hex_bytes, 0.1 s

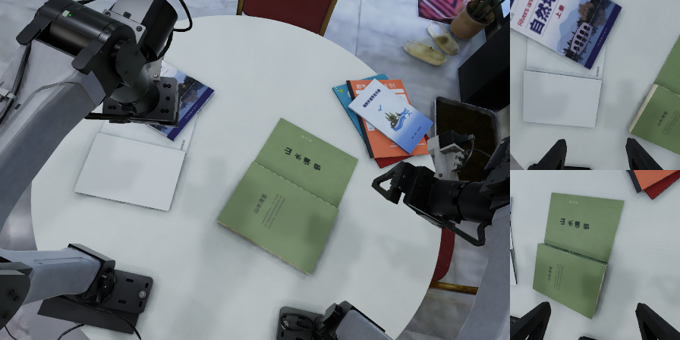R 338 508 200, -22 89 41, 91 34 -25, 84. L -102 483 311, 9 95 30, 100 -8 -4, 58. Camera 717, 13 90 41, 99 -15 0

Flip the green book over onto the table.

7C98128448477E682A1A07D58528538087CF7CF629
